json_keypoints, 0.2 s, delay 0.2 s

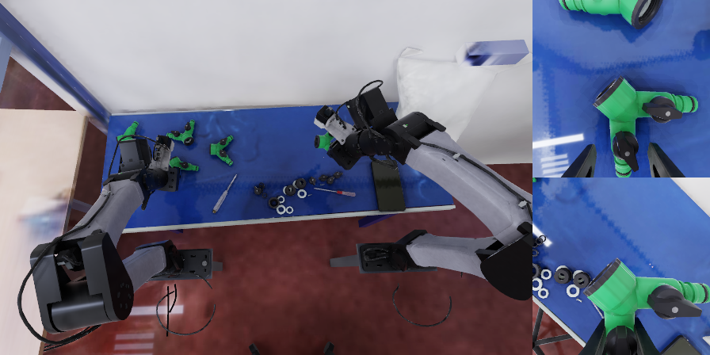R 270 -133 151, 28 29 -91, 72 -70 0, 22. L 257 331 34, 41 -6 -91, -17 -99 -1, 47. Camera -19 53 802, 32 -1 -95, -3 -100 0
{"right": {"points": [235.9, -167.7, 261.1, 254.9, -118.0, 151.5, 284.7, -147.2, 151.4]}, "left": {"points": [207.4, 339.3, 143.1, 251.4, 298.6, 33.9, 262.9, 364.4, 34.4]}}

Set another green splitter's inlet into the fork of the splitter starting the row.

{"right": {"points": [235.7, -167.6, 260.9, 262.5, -125.6, 151.2, 276.8, -139.5, 151.2]}, "left": {"points": [215.1, 337.4, 128.2, 259.5, 297.7, 18.8, 270.0, 363.8, 19.5]}}
